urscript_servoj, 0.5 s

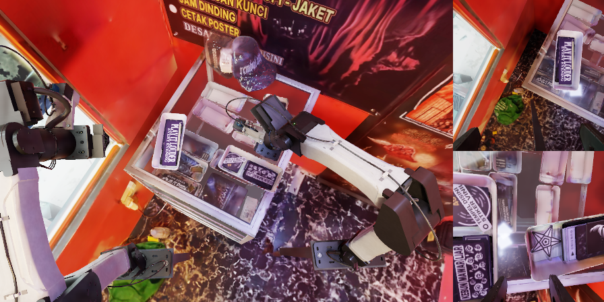R joints 37 101 77 -47 4 -30, 324 -83 102, 30 13 -94, 88 -43 22, 42. L joints 12 78 97 -85 6 12, 272 349 294, 43 -2 -90, -2 -100 1, 92. Camera 26 38 847, 35 -1 -94, -5 -100 -1
servoj([0.6447, 1.7647, 1.3448, -0.8273, 0.0730, -0.5161]) # right
rq_move(139) # right
servoj([0.2162, 1.3562, 1.6984, -1.4816, 0.1081, 0.2017]) # left
rq_move(0) # left

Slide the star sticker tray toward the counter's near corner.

servoj([0.6311, 1.7762, 1.2999, -0.7782, 0.0296, -0.6444]) # right
